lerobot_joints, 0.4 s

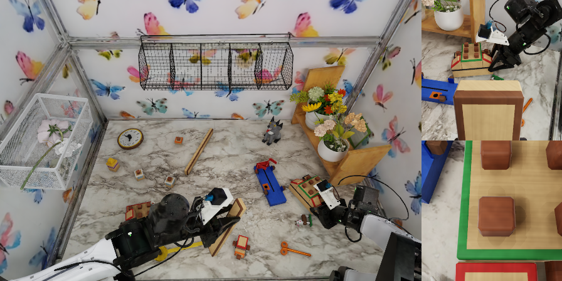R joints -26 74 25 -12 -32 -40, 271 -315 36, 57 34 -75, 46 -88 -4, 31. L joints -61 50 42 -10 8 -1, 145 7 276, 36 -88 -30, -92 -39 4, 31. Camera -120 62 867, 65 0 -76, -1 -100 0
{"right_j1.pos": -25.5, "right_j2.pos": 73.7, "right_j3.pos": 24.8, "right_j4.pos": -12.1, "right_j5.pos": -32.1, "right_j6.pos": -40.3, "right_grip.pos": 33, "left_j1.pos": -60.9, "left_j2.pos": 50.0, "left_j3.pos": 42.3, "left_j4.pos": -9.9, "left_j5.pos": 7.9, "left_j6.pos": -1.0, "left_grip.pos": 33}

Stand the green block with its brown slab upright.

{"right_j1.pos": -19.0, "right_j2.pos": 68.5, "right_j3.pos": 32.5, "right_j4.pos": -10.1, "right_j5.pos": -36.0, "right_j6.pos": -44.2, "right_grip.pos": 17, "left_j1.pos": -60.9, "left_j2.pos": 50.0, "left_j3.pos": 42.3, "left_j4.pos": -9.9, "left_j5.pos": 7.9, "left_j6.pos": -1.0, "left_grip.pos": 17}
